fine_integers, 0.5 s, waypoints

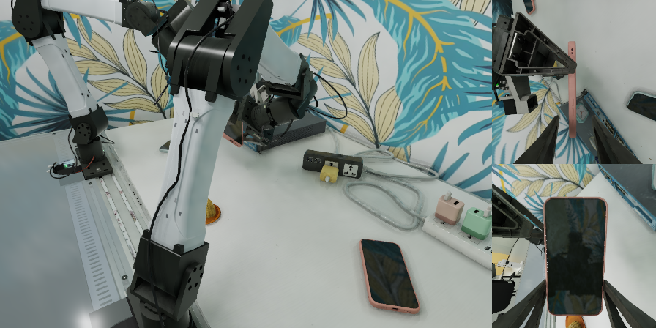R 301 14 144, -30 83 -48, 74 -12 -66, 74. L 290 88 201, 50 -40 -77, -49 59 -64, 46. Camera -59 -598 432, 48 74 -48, 84 -54 0
30061,1419,14361,-17970,-10468,-2254,7427,28959,8753,20138,-9659,24882,-8418,4578

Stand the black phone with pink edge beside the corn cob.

30059,1418,14358,-17976,-10458,-2246,3277,31010,6977,17246,-9607,24813,-8709,4512
